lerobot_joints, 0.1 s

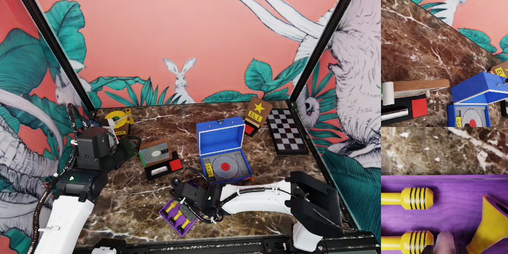R joints 71 102 60 -22 12 23, 170 63 45, 33 33 -88, 70 -71 0, 16. L joints -8 54 58 -34 12 -40, 303 220 284, 79 -33 -51, 8 -77 63, 27. Camera -86 54 827, 63 -3 -78, -6 -100 -1
{"right_j1.pos": 70.8, "right_j2.pos": 102.3, "right_j3.pos": 60.5, "right_j4.pos": -22.3, "right_j5.pos": 12.1, "right_j6.pos": 23.1, "right_grip.pos": 17, "left_j1.pos": -8.1, "left_j2.pos": 54.3, "left_j3.pos": 57.5, "left_j4.pos": -34.2, "left_j5.pos": 12.0, "left_j6.pos": -40.1, "left_grip.pos": 28}

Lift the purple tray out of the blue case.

{"right_j1.pos": 70.7, "right_j2.pos": 102.4, "right_j3.pos": 60.3, "right_j4.pos": -22.3, "right_j5.pos": 12.1, "right_j6.pos": 23.1, "right_grip.pos": 36, "left_j1.pos": -8.1, "left_j2.pos": 54.3, "left_j3.pos": 57.5, "left_j4.pos": -34.2, "left_j5.pos": 12.0, "left_j6.pos": -40.1, "left_grip.pos": 27}
